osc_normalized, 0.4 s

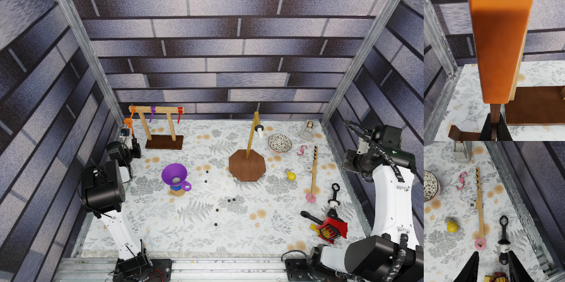R 290 -436 250, 49 -22 -85, -41 -91 0, 35. L 517 426 107, 96 -1 -27, -3 -100 -6, 6. Camera -120 59 893, 63 0 -78, 0 -100 0

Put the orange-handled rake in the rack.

[0.000, 0.000, 0.000, 0.000, 0.000, 0.000, 0.25, 0.022, -0.001, 0.000, 0.000, 0.000, 0.000, 1.00]
